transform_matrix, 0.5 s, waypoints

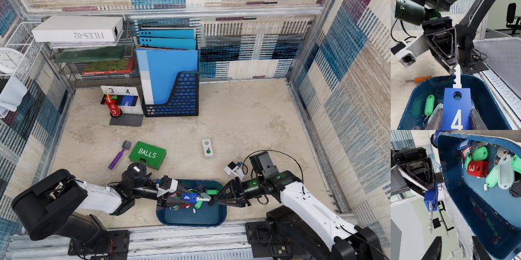R 90 -113 116, -14 91 -39, -11 -40 -91, 35. L 101 -2 120, -22 -97 -14, -97 22 -1, 30. Camera -148 -19 889, 56 -3 -83, -6 -100 0
right matrix: 0.984 -0.111 -0.138 0.090 0.083 -0.403 0.912 -0.113 -0.157 -0.908 -0.387 0.116; gripper: 0.035
left matrix: -0.037 -0.975 -0.221 0.101 -0.133 0.224 -0.965 -0.002 0.990 -0.007 -0.138 0.120; gripper: 0.030

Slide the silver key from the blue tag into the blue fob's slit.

right matrix: 0.987 -0.077 -0.143 0.099 0.115 -0.291 0.950 -0.094 -0.115 -0.954 -0.278 0.143; gripper: 0.036
left matrix: -0.035 -0.975 -0.220 0.100 -0.135 0.223 -0.965 -0.002 0.990 -0.004 -0.140 0.119; gripper: 0.000
